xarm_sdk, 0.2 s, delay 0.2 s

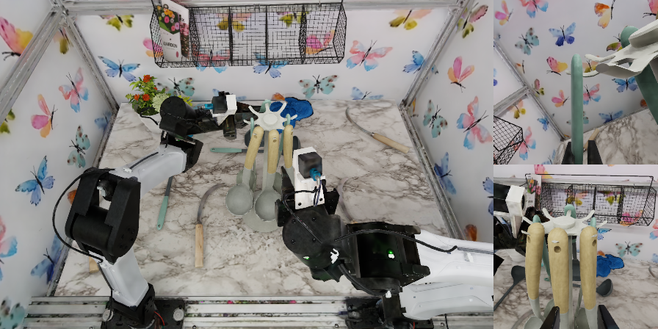R 187 -45 381, 97 19 -15, 19 -98 1, 29. L 364 3 360, 2 -98 19, -86 -11 -50, 7. Camera -106 31 835, 56 1 -83, 0 -100 -2
right.set_servo_cartesian([187.2, -45.0, 381.1, 174.3, -81.4, 16.9])
right.set_gripper_position(269)
left.set_servo_cartesian([364.5, 3.1, 360.4, -69.1, -58.0, 163.2])
left.set_gripper_position(67)

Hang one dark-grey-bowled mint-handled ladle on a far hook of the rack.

right.set_servo_cartesian([187.3, -45.0, 381.2, 174.3, -81.4, 16.8])
right.set_gripper_position(282)
left.set_servo_cartesian([351.6, 2.3, 353.1, -64.9, -64.6, 158.2])
left.set_gripper_position(0)
